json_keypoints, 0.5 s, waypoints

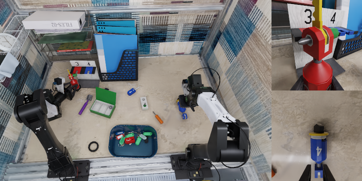R 289 -318 91, 34 0 -94, 4 -100 1, 22. L 464 332 84, 84 -54 -9, -53 -84 9, 41. Camera -148 -19 889, 56 -3 -83, -6 -100 0
{"right": {"points": [247.4, -318.8, 204.0, 287.7, -297.4, 91.1, 289.3, -339.0, 91.4]}, "left": {"points": [363.5, 397.0, 94.6, 447.7, 306.6, 87.1, 480.2, 357.8, 81.3]}}

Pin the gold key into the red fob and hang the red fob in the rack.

{"right": {"points": [247.5, -318.8, 204.2, 287.9, -297.1, 91.3, 289.5, -339.3, 91.7]}, "left": {"points": [383.0, 391.1, 90.2, 472.6, 310.7, 89.8, 484.7, 326.7, 89.9]}}
